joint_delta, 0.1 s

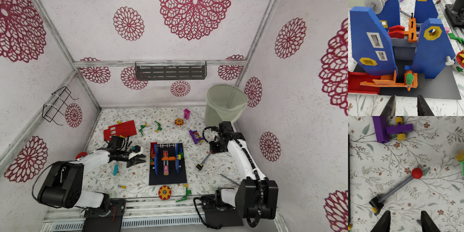R joints -5 73 55 -58 -6 -10, 258 -308 137, 28 7 -96, 13 -99 -4, 40. L joints -10 85 36 -19 58 63, 230 117 98, 4 -87 -49, -100 -5 2, 25. Camera -116 -46 884, 65 -3 -76, -4 -100 0

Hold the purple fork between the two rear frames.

R505584483621469468501 L525445509431477470500
